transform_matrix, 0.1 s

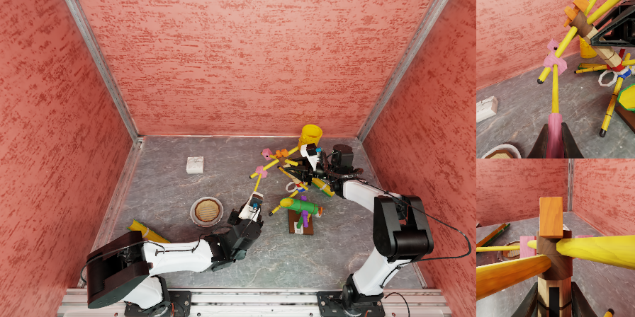R 408 -130 198, 30 94 -16, 95 -31 -4, 28. L 267 12 181, 94 -27 -23, -31 -92 -22, 14. Camera -116 61 883, 63 -1 -77, 0 -100 1
right matrix: 0.092 0.948 0.304 0.408 0.141 -0.315 0.939 -0.130 0.986 -0.043 -0.163 0.198; gripper: 0.028
left matrix: 0.153 -0.315 0.937 0.267 -0.276 -0.924 -0.265 0.012 0.949 -0.218 -0.228 0.181; gripper: 0.014

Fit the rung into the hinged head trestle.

right gripper: 0.000
left matrix: 0.158 -0.322 0.933 0.271 -0.279 -0.921 -0.271 0.014 0.947 -0.217 -0.235 0.183; gripper: 0.011
